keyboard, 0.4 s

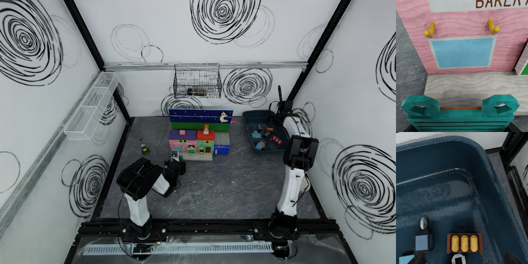R 500 776 732, 15 77 62, 97 -1 -23, 68. L -129 854 486, 2 43 90, 100 4 -5, 69. Camera 890, 0 77 64, 100 0 0

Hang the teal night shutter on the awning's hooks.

L> d2 r10 w13 i1 l1 x40
